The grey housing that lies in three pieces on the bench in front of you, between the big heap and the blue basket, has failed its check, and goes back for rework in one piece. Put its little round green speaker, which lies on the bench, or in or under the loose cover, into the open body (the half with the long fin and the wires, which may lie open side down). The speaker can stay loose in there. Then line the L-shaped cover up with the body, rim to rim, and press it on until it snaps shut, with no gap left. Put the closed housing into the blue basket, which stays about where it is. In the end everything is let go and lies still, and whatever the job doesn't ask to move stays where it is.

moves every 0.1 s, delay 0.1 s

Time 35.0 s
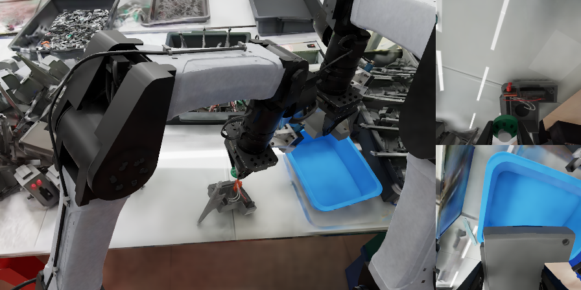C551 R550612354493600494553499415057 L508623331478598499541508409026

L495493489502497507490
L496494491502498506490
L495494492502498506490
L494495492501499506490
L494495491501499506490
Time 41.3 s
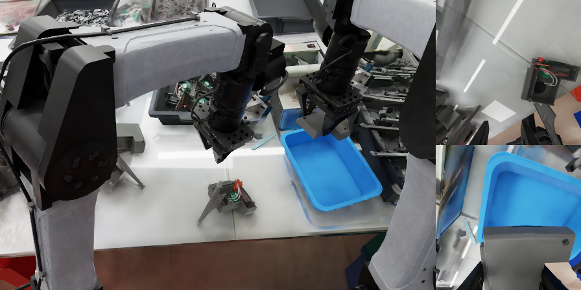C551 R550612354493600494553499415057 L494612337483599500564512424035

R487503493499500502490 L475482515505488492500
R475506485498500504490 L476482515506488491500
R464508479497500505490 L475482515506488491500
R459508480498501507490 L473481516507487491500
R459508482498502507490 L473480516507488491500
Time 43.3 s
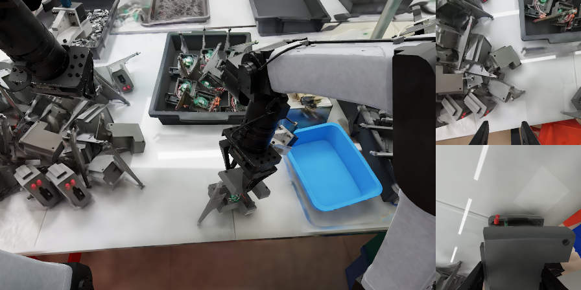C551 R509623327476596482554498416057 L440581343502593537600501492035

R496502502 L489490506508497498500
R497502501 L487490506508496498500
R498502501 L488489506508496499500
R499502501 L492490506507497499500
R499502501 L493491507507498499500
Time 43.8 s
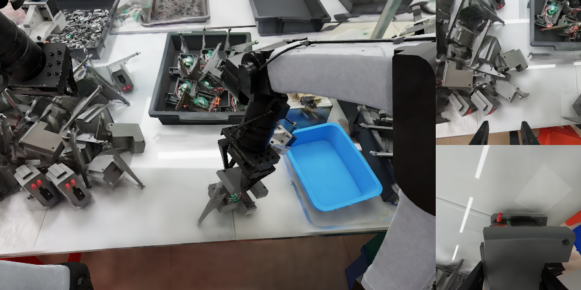C551 R508623327474595483553499415057 L435579342501591542600500498035

R500502501 L493492507506498499500
R500502501 L493492507506498499500
L493492507507498500500
L495493508506499500500
L497494509506500500500
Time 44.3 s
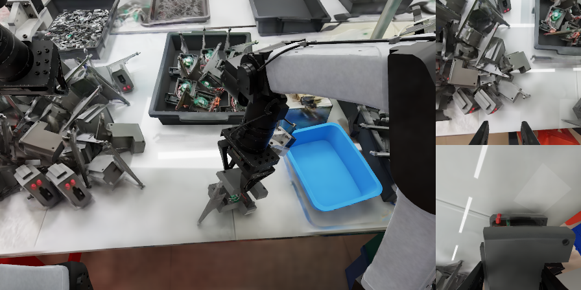C551 R508624327475595482553498415057 L432577341499589545600499503035

L499495510505501500500
L499495510504501500500
L500495510504501500500
L499495510504501500500
L499496509504501500500
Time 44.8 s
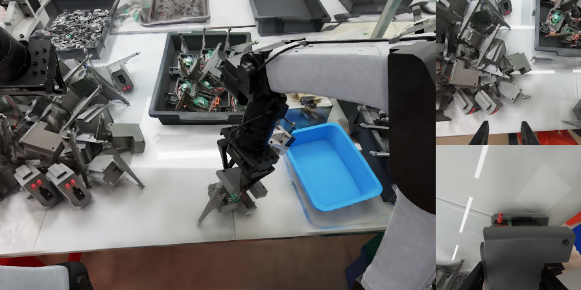C551 R508624328474595482553499415057 L432577341500589546600499503035

L499497507503501500500
L500498505
L500499503
hold
hold
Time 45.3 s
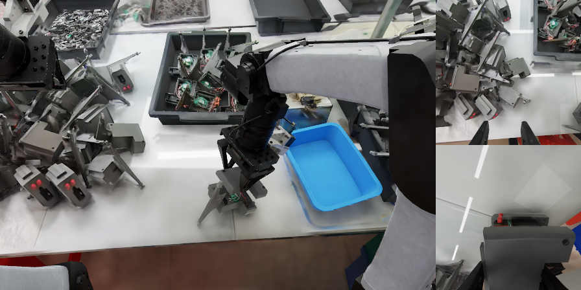C551 R508624328474595482553499415057 L432576343500587549600499502035

hold
hold
hold
hold
hold
hold
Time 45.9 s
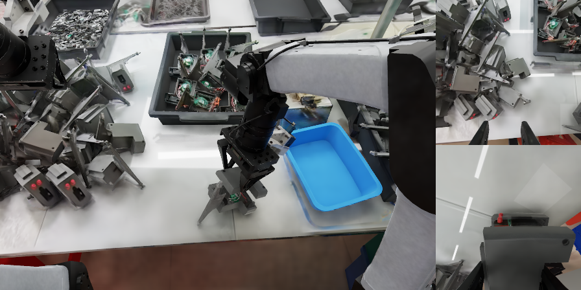C551 R508624328474595482553499415057 L432576343500587549600499502035

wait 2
R499504498501501500490
R497507497502501500490
R496510496502502500490
R496511494502502500490
R496509495503502501490
R496507496503502501490
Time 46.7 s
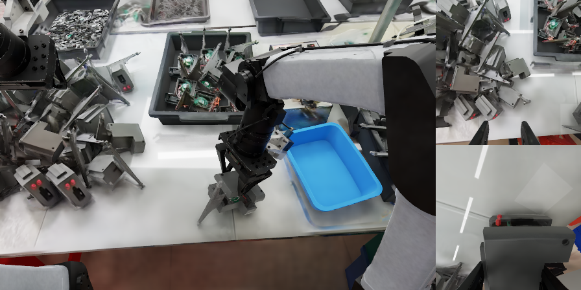C551 R506627326474595483552499415057 L432576343500587549600499502035

R496505497503501501490
R496503498503501501490
R497502498503501501490
R499501498
R500500498
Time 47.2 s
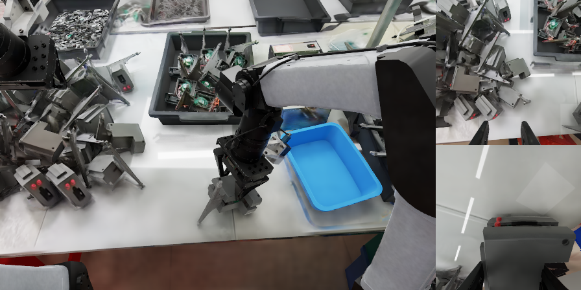C551 R505629326474595484551500414057 L432576343500587549600499502035

R500499498
R500499498
R501499497
R500498498
R500497499
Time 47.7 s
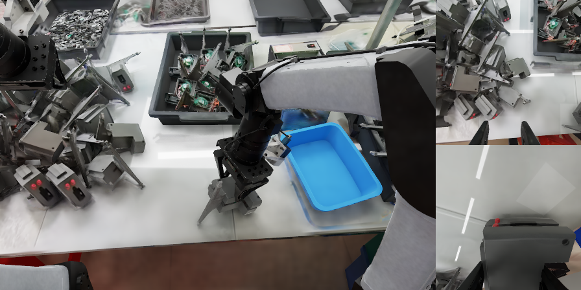C551 R505629325474595485551500414057 L432576343500587548600499502035

R499497501
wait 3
R499500500
R499500499
R498500499
R497500498
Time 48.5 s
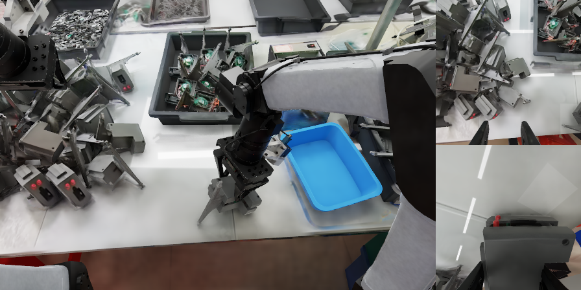C551 R505628325473595486551502414057 L432576343500587548600499502035

R497501499
R498501499
R498502499
R499503499
R499504498
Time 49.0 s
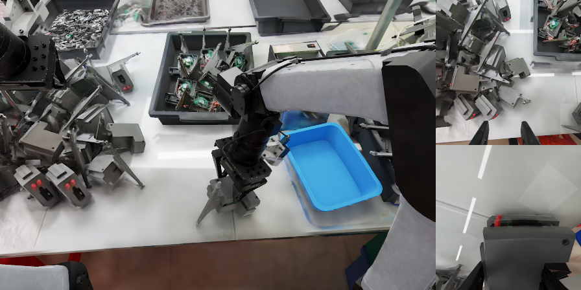C551 R504629325473595486551502414057 L432576343500587548600499502035

R499504498
R498504499
R498505499
R498506499
R499507498
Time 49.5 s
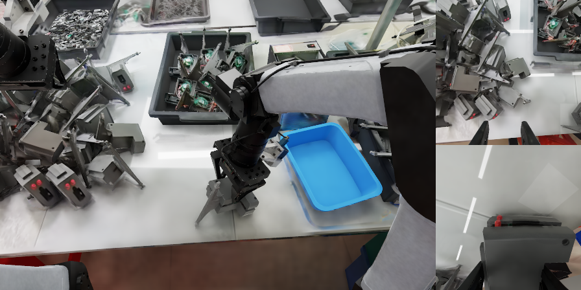C551 R504629325473595487551502414057 L432576343500587548600499502035

R499507498
R499508497
R499511497
R499513498
R500517498
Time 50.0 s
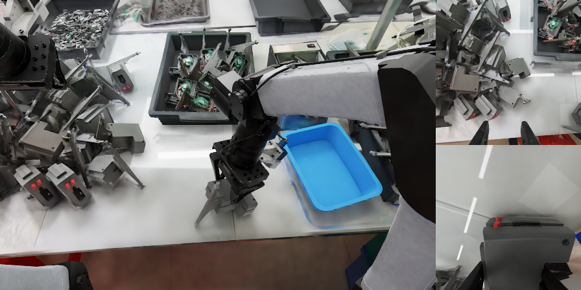C551 R503630325472595487551503414057 L432576343500587548600499502035

R500519498
R501518498
R502518497
R502512497
R502505497
R502495497
R502484497
R501485499
R499487500
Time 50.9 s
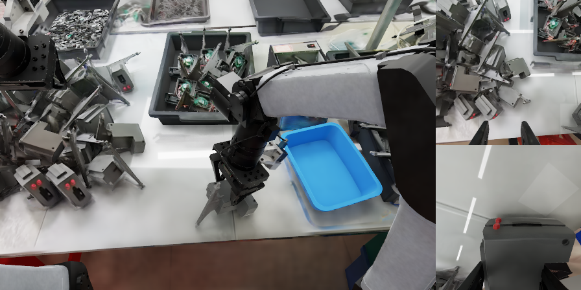C551 R503629324473595486551502414057 L432576343500587548600499502035

R500491500
R500494499
R499494500
R499493501
R498494502
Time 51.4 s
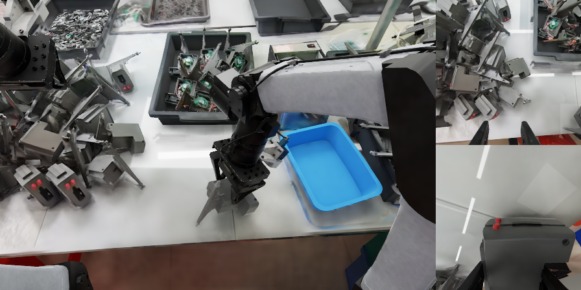C551 R504628324474595485551501414057 L432576343500587548600499502035

R498495501
R499498500
hold
hold
hold
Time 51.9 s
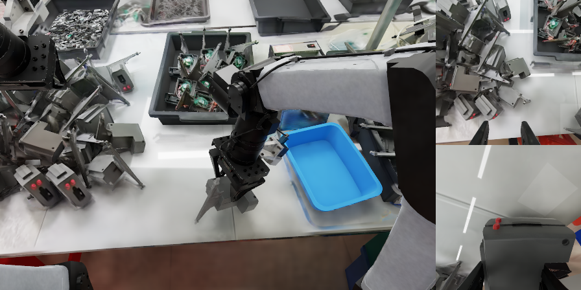C551 R503627324473595486551501414057 L432576343500587548600499502035

hold
R511484504502492499490
R523467508503484498490
R533456512504478498490
R540456512504474497490
R544468506502471495490
R544478501500469494490
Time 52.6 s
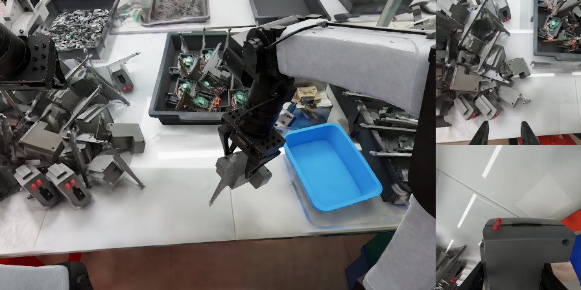C551 R511611331476596488568508427057 L432576343500587548600499502035

R544485502499469494490
R543490504500468495490
R542495506500468495490
R541500507499468495490
R540504508499468494490
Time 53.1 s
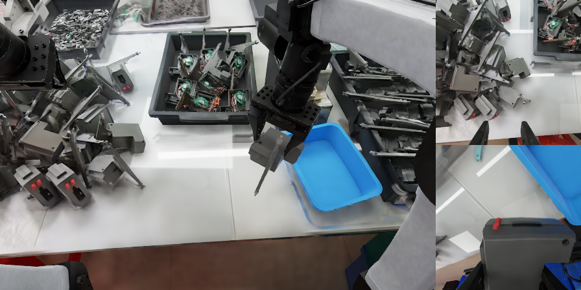C551 R527604334484598487589508455057 L432576343500587548600499502035

R540507510500468495490
R540510511499468495490
R540512512499468495490
R539518513497468496490
R539523513495468496490
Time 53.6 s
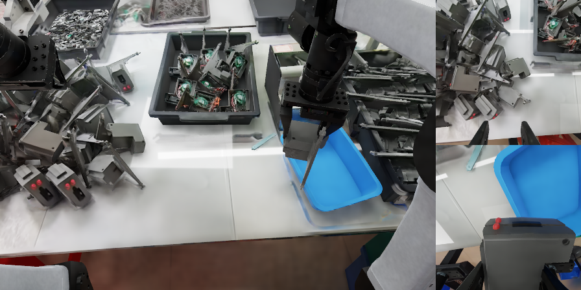C551 R541605339494599486599505488057 L432576343500587548600499502035

R536528512492471496490
R530530511491475497490
R524528509491479497490
R518522508494484498490
R514519507495488499490
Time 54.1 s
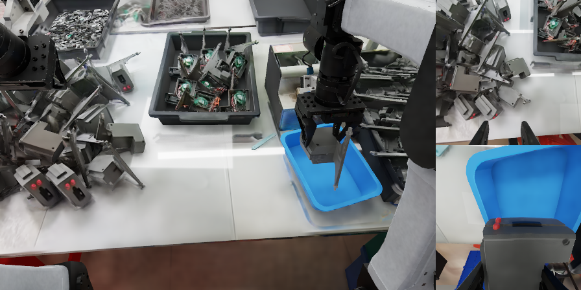C551 R552613341502597476599502515057 L432576343500587548600499502035

R512519507496491499490
R510520506496493499490
R509520505496495499490
R509519504496496499490
R509519502496496499490
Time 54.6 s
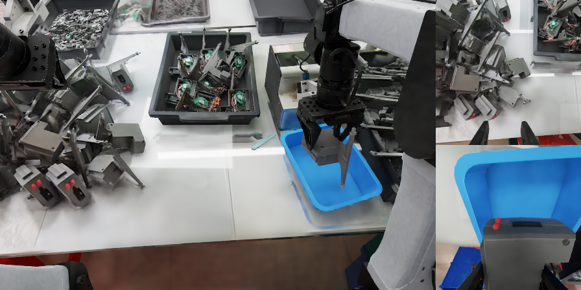C551 R554616343505597475597501523057 L432576343500587548600499502035

R509520501495496499490
R508520500495497499490
R507519498495498499490
R506517497495499499490
R505515497495499499490
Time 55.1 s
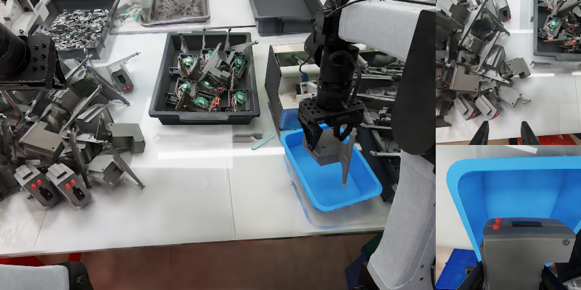C551 R555618345506597476596501527057 L432576343500587548600499502035

R505514496495499499490
R505514496495500499490
R505514496495500499490
R504512496495500500490
R503508498497500500490
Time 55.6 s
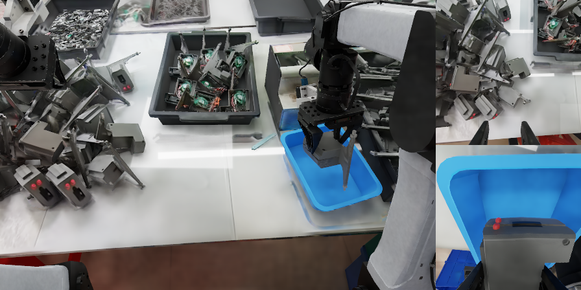C551 R556621344506596472596501527057 L432576343500587548600499502035

R501502499
hold
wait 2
R500510499
R500521499
R500525500
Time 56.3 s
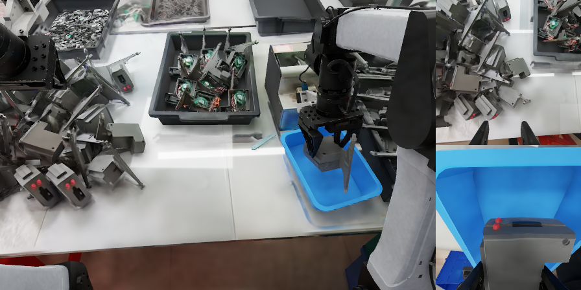C551 R556624343506595470596502527057 L432576343500587548600499502035

R499524504
R499516507
R499509506
R499503504
R500501502
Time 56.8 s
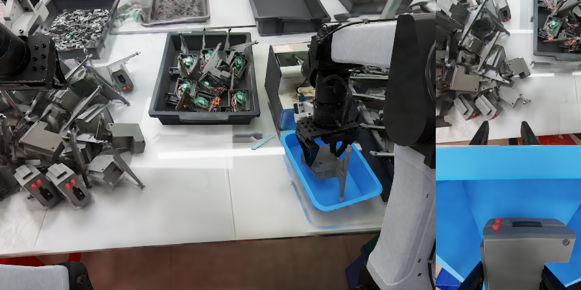C551 R556629343506596471596502527057 L432576343500587548600499502035

R500501501500500500517
R500501501500500500517
R500501501500500500516
hold
hold
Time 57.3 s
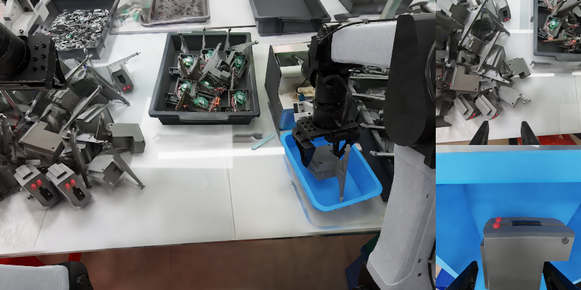C551 R556630343506595471596502527073 L432576343500587548600499502035

hold
R499488503
R499475504
R500458505504500500500
R501448502508501500500
R504440496513502500500
R506431495519503501500
R508427497524503501500
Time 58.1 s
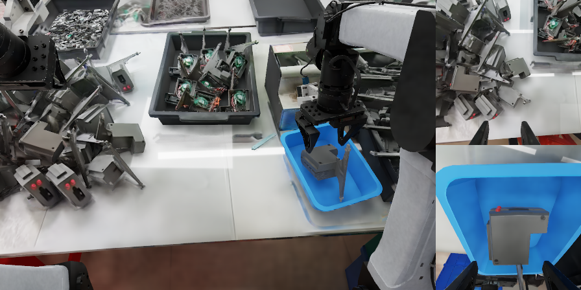C551 R557615346506598481596500526073 L432576343500587548600499502035

R508428498525504501500
R508432498525503501500
R507435499524503501500
R505453499518502501500
R502470500511501501500
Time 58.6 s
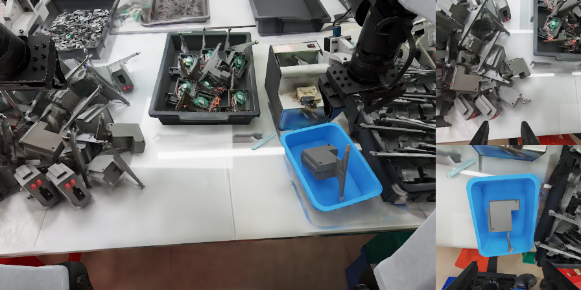C551 R560592345504599510598494521073 L432576343500587548600499502035

R500485500506501500500
R500491501504500500500
R499491502504500500500
R499491502504500500500
R499491502504500500500
R500491502504501500500
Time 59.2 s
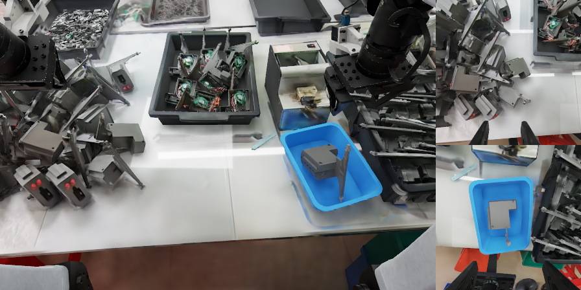C551 R560590345504599511598494521073 L432576343500587548600499502035

R500492501503501500500
R500495501
R500498501
hold
hold
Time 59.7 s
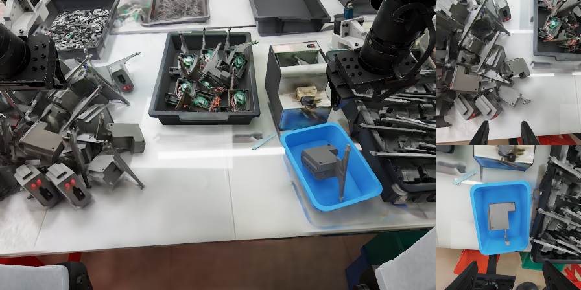C551 R560588345504599514598493521073 L432576343500587548600499502035

hold
hold
hold
hold
hold
hold
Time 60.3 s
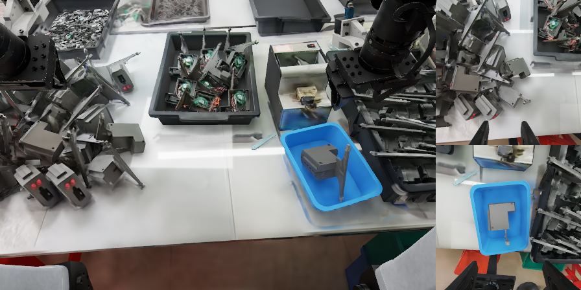C551 R560588345504599515598493520073 L432576343500587548600499502035

hold
hold
hold
hold
hold
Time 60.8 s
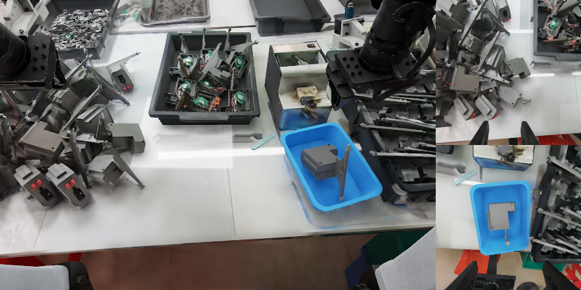C551 R560588345504599514598493520073 L432576343500587548600499502035

done
